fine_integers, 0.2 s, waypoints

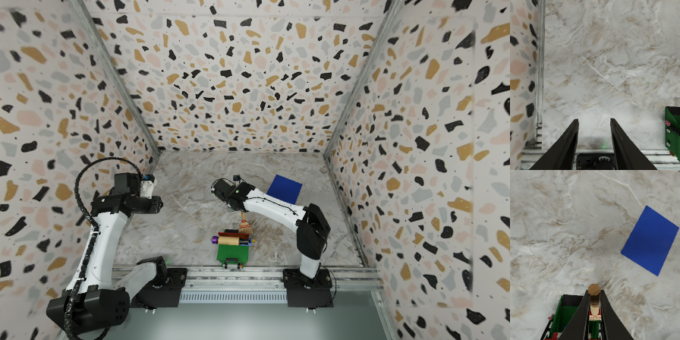R 276 -16 156, 51 -4 -86, 10 -99 11, 14. L 233 334 198, 48 -1 -87, 1 -100 1, 43. Camera -133 -52 872, 64 -3 -76, 0 -100 4
27647,-1625,15584,29507,1939,8002,1418,23323,33396,19799,30340,154,7847,4327

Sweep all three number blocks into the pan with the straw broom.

28189,-2834,17379,28798,4301,8685,0,23324,33390,19799,30324,127,7847,4354
